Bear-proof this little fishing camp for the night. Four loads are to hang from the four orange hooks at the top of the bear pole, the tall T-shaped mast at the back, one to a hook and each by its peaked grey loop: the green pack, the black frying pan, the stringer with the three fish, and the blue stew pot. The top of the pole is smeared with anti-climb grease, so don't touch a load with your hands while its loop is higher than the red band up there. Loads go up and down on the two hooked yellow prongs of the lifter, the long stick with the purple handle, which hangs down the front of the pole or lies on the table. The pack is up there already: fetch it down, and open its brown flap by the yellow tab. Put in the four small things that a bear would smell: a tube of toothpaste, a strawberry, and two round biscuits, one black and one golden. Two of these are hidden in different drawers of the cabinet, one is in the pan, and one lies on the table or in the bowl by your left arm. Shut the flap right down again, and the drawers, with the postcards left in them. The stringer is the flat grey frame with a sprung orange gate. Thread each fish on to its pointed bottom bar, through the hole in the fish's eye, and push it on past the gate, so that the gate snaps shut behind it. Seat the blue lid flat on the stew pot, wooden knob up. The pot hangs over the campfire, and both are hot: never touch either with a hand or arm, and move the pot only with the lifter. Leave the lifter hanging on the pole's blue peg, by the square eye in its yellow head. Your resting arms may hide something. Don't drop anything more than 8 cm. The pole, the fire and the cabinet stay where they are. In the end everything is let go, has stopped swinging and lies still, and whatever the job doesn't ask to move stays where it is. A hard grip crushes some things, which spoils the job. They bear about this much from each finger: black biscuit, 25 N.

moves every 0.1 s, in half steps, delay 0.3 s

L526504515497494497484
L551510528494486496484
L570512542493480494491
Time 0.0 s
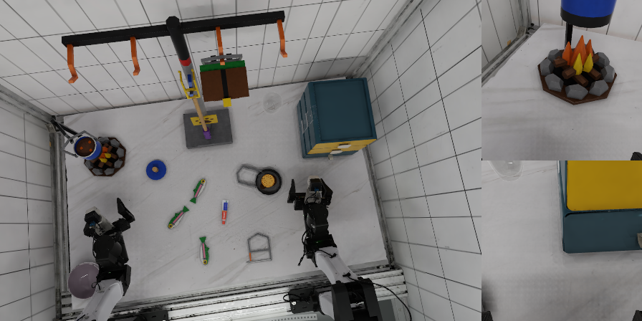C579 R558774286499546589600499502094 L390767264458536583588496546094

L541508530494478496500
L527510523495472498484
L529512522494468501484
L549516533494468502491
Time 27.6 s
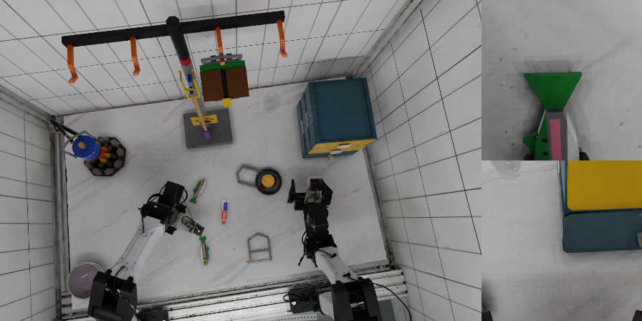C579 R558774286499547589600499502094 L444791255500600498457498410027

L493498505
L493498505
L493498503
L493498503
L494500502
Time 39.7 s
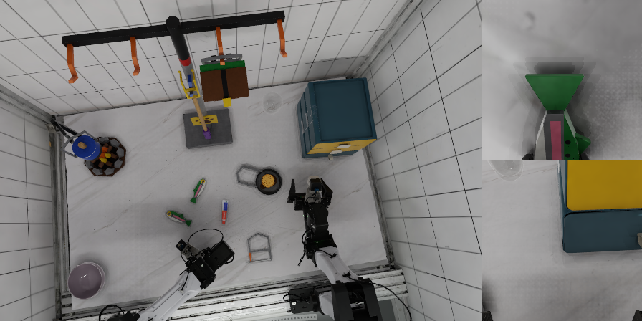C579 R558774286499547589600499502094 L474791216498600498561503579028

hold
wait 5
R478500459477492508483 L499456503
R454502418454484513483 L496414506501500502500
R434500382433478516474 L477410543512492512500
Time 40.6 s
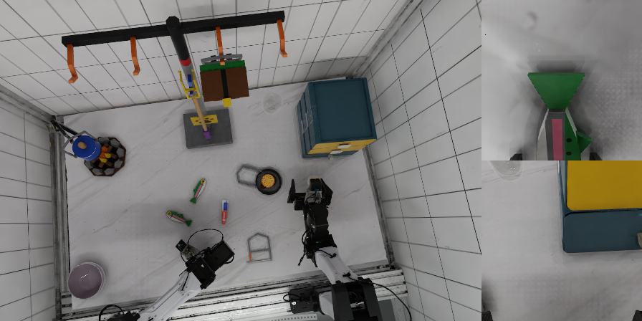C579 R558774286499547589600499502094 L474791215498600498561503579041

R424508363418478518483 L456420580524488520500
R427536346404482509474 L426454606528482536500
R435554328394486502483 L406474621530478544500
R442554318394490491475 L404484626530478550500
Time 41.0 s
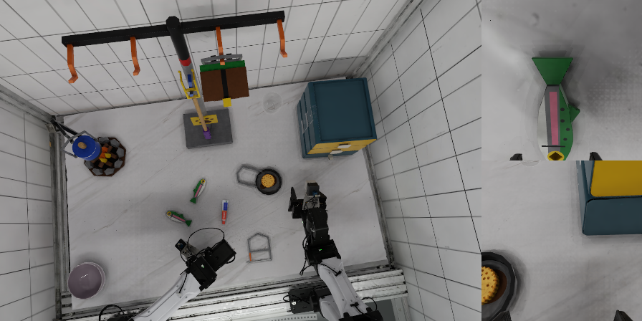C579 R552769278490557581600505509066 L474783218496600499560503580041

R449538320398496485483 L405486628528480551500
R456528327407502477487 L413484616525484548500
R467522336413506470495 L419484606523486544500
R480516352424508465500 L440484569517494534500
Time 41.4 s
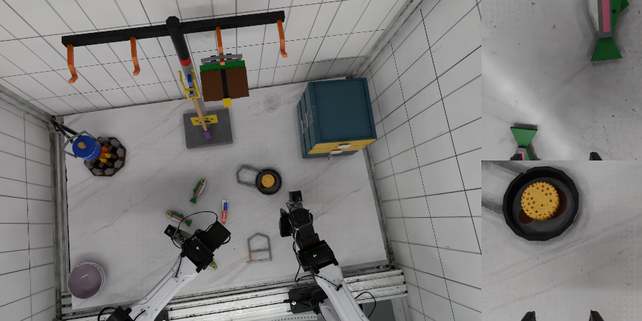C579 R538771258481585549598512517033 L464780235478597509550503587041

R488508370437510464500 L460484539512498523500
R503502411456512473500 L473484518508500514500
R516498441472512481500 L482486514507500510500
R523496466484510487500 L485486515506500508500
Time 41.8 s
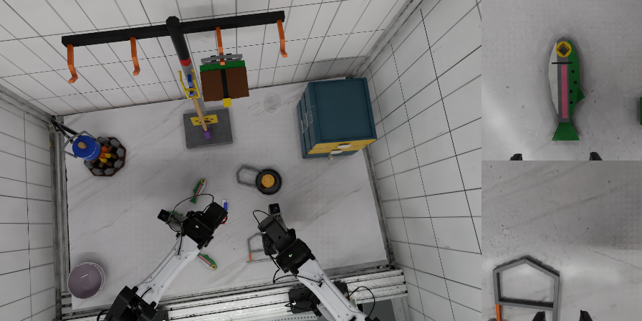C579 R527773238491599513598507517024 L455780248461591515543503590041

R518494477490506491500 L487488514505500507500
R514494483491504493500 L488490514504500505500
R513494484493502494500 L491494510
R510494487494502496500 L495496504
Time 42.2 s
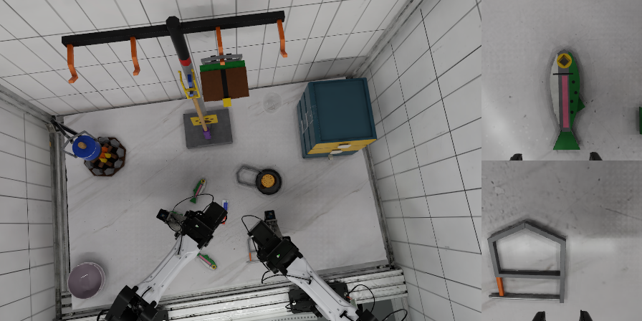C579 R527774231498600502599502513024 L453779249458589516543504590041

R507496491
R503496497
hold
hold
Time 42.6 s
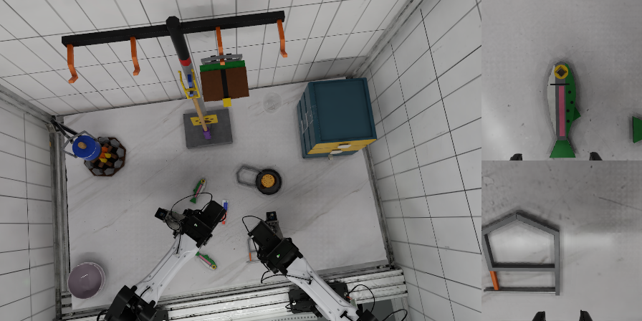C579 R528773229500600499599500512024 L452778251457588518543503590041

hold
hold
R493528509
R489550516
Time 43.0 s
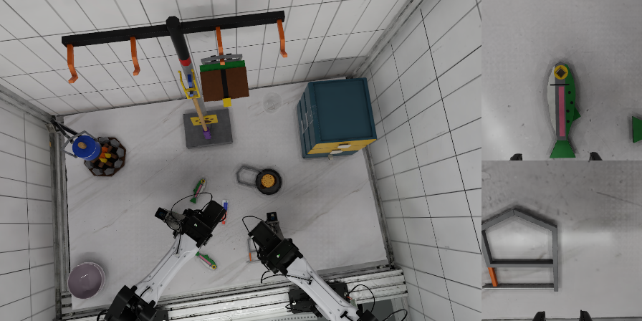C579 R528773229501600498599500512024 L452778251456588518543503590041

R489554516
R492562512
R493554514
R493552514
R494548511
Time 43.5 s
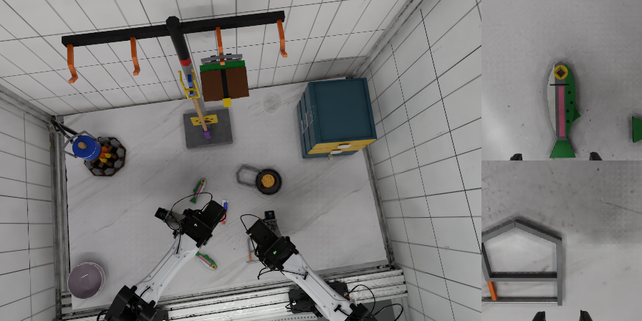C579 R527778230501600498599499512024 L452778251456588518543503590041

R497538508
R500534504
R503534501
R506536499
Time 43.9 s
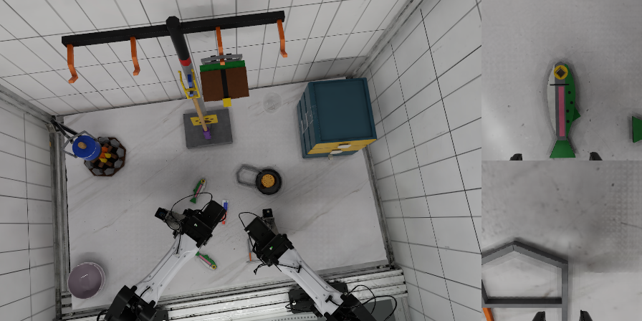C579 R526783232500600499599500511024 L452778251456588518543503590041

R506536498
R506536498
R506530498
R507524497
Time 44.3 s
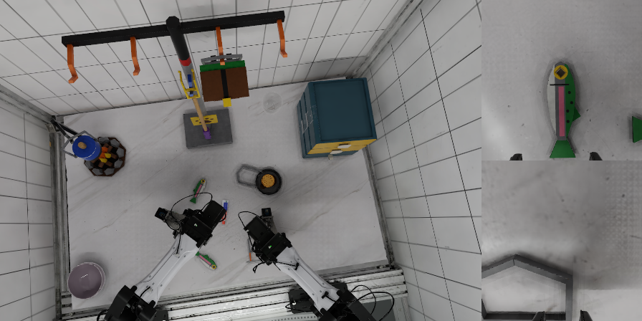C579 R525786233500600499599500511024 L452778251456588518543503590041

R507520497
R508518494
R508518494
R510518493
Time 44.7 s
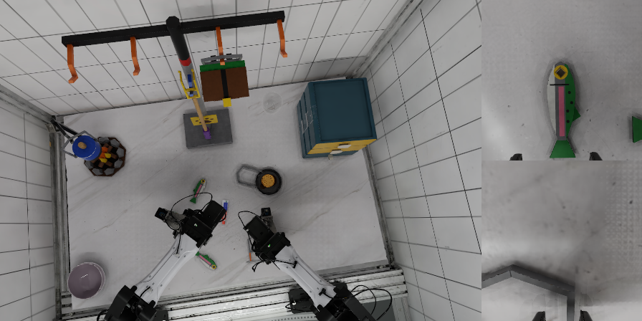C579 R525788234499600500599501511024 L452778251456588518543503590041

R508514494
R503508497
hold
hold
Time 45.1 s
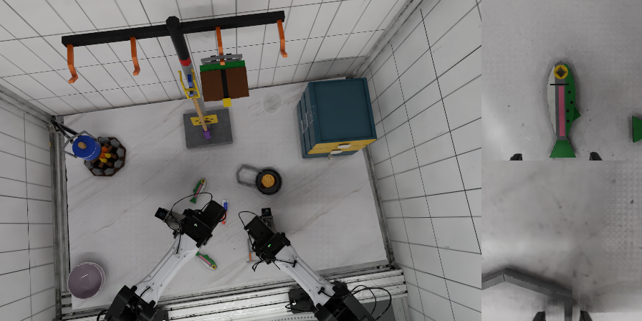C579 R525790233500600499599500511024 L452778251457588518543503590041

hold
hold
hold
R502500499500500500476
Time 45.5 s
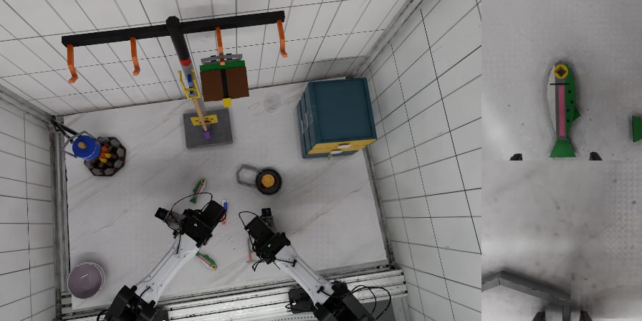C579 R526790233500600499599500512024 L452778251457588518543503590041

R502500499500500500476
R502500499500500500492
hold
hold
hold
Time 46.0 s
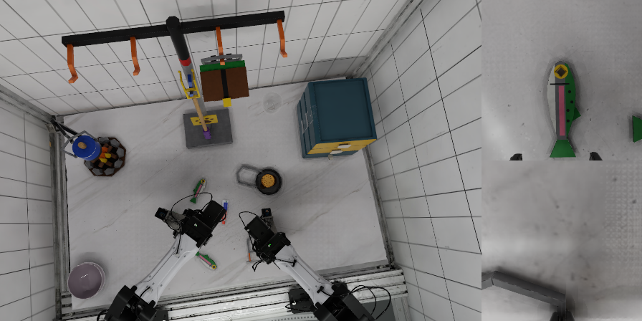C579 R526790233500600499599500512004 L452778251457588518543503590041

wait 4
R500456500 L481520511
R502414499 L462538523
R497380508516506506497 L447556529
R490364522530510515497 L444566531499498503500
R497378528547520523497 L465566524
R499396533556528528497 L483562516
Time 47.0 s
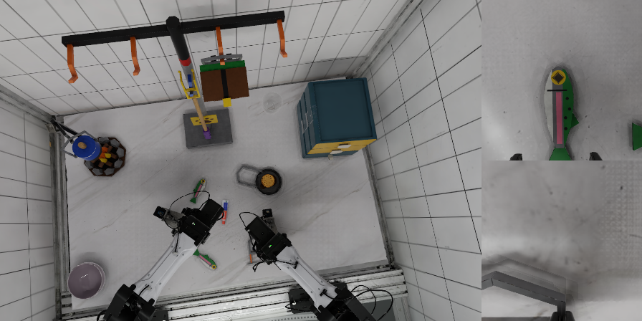C579 R526785232500600499599500512004 L449780252457589518543503590041

R494416542563534534497 L492542508
R492430547566538541497 L494524507
R483438557565542550497 L493514505
R478438566566544559497 L492512501
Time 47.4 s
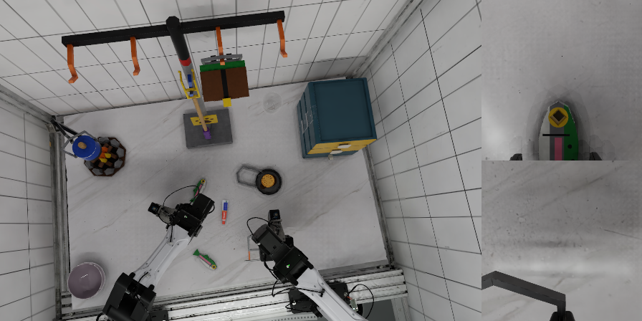C579 R526768236487597522599512507004 L444788255457589516542504591041

R474438572567544565497 L489510500
R471438574568544571497 L488510498
R469440570562540573497 L488510498
R468436568559538577497 L491506499
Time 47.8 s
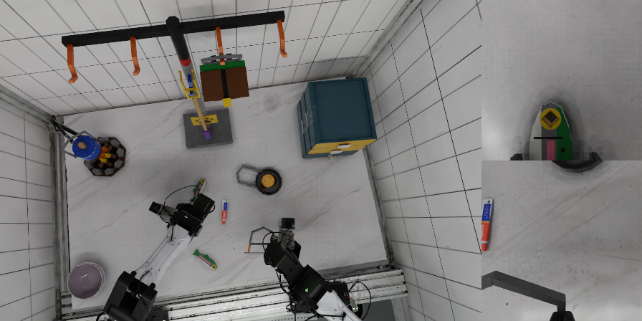C579 R527764239475583550595530497004 L444790256457589518542502591041

R469432564554534575497 L494504501
R470430556550530572497
R472424547542522558497
R476424534532516545497
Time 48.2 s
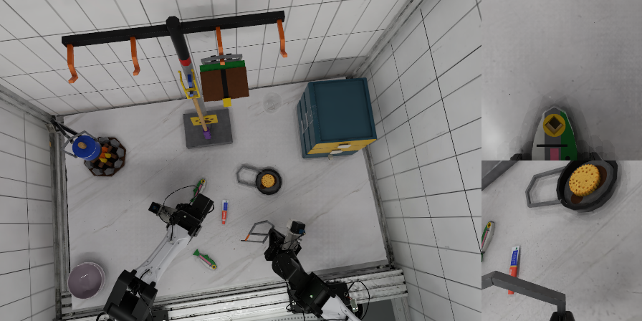C579 R526766245467562572584554491004 L443791255457589517542503591041

R479424527525510533497
R485436520518508527497
R489450516513506520497
R490456513512504517497
